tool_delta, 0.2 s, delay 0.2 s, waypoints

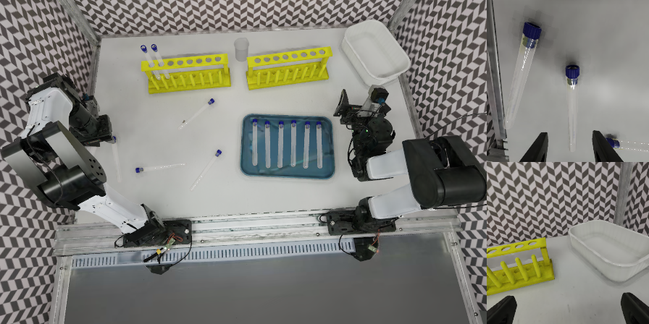R 348 696 427, 8 10 99, 99 7 -8, 92. L -428 761 303, -2 100 -6, 96 4 27, 42. Camera 836, 0 95 30, 100 0 0

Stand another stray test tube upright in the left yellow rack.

R500500500 L503504560496485501501
